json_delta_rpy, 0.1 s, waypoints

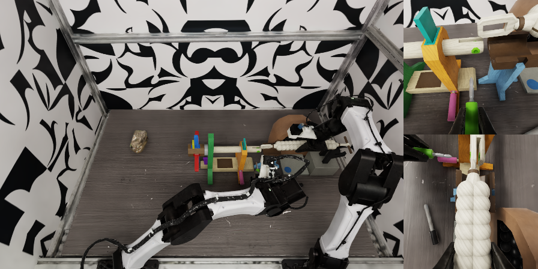R 392 -303 178, 11 52 -85, 99 2 14, 39. L 304 -152 119, 87 2 -49, -2 -100 -7, 13. Camera -126 59 882, 63 0 -78, 0 -100 0

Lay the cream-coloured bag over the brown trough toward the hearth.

{"right": {"position": {"x": 13.5, "y": 9.1, "z": 9.9}, "rotation": {"roll": 2.6, "pitch": -2.4, "yaw": 0.3}, "grip": 0.26}, "left": {"position": {"x": 13.4, "y": -13.8, "z": 19.2}, "rotation": {"roll": -5.0, "pitch": -3.5, "yaw": 2.0}, "grip": 0.00}}
